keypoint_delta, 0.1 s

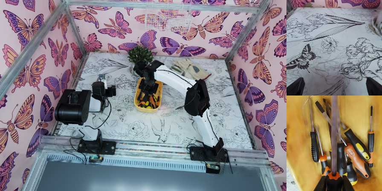R 34 762 516, -7 99 12, 95 10 -30, 21. L -233 793 593, 0 45 89, 100 1 -1, 88. Camera 854, 1 84 55, 100 -1 0

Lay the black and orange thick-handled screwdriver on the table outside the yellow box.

R580475485513498505473495520 L502483500495502498504502498
